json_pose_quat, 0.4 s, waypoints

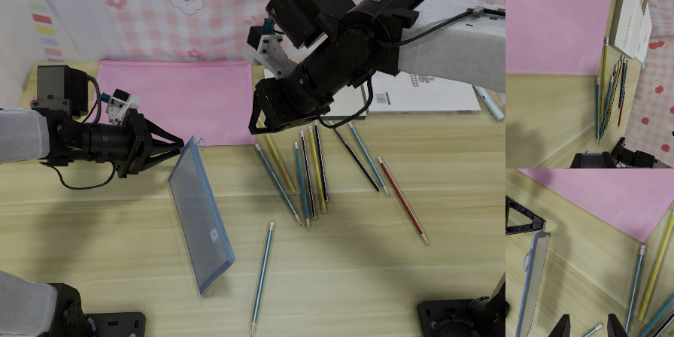R 278 24 156, 12 48 -87, 49 -79 -37, 31. L 294 172 80, 27 -81 -53, 19 -49 85, 16. Camera -52 59 596, 50 -3 -87, -4 -100 1
{"right": {"position": [0.278, 0.024, 0.156], "rotation": [0.227, -0.939, -0.230, -0.118], "gripper": 0.031}, "left": {"position": [0.294, 0.172, 0.080], "rotation": [0.482, 0.860, 0.151, 0.070], "gripper": 0.016}}

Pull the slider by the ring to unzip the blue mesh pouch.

{"right": {"position": [0.278, 0.032, 0.160], "rotation": [0.235, -0.936, -0.231, -0.121], "gripper": 0.030}, "left": {"position": [0.297, 0.180, 0.099], "rotation": [0.549, 0.814, 0.162, 0.099], "gripper": 0.000}}
